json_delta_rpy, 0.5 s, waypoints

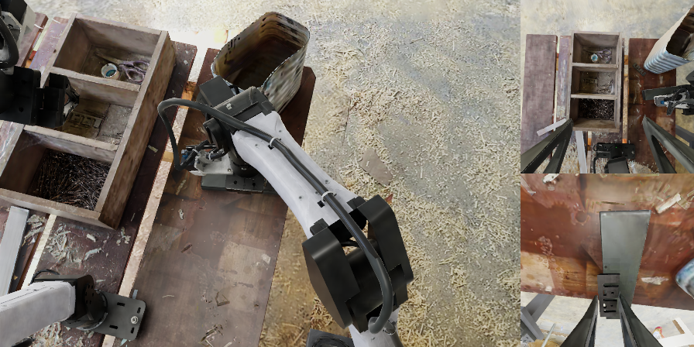R 288 24 60, -3 -3 -100, 99 13 -3, 25. L 271 309 303, 47 2 -88, 3 -100 0, 92. Camera 64 -46 788, 31 7 -95, 22 -98 0

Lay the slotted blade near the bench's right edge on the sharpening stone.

{"right": {"position": {"x": 15.5, "y": 0.8, "z": -10.7}, "rotation": {"roll": 0.9, "pitch": -0.8, "yaw": 0.4}, "grip": 0.22}, "left": {"position": {"x": 0.0, "y": 0.0, "z": 0.1}}}
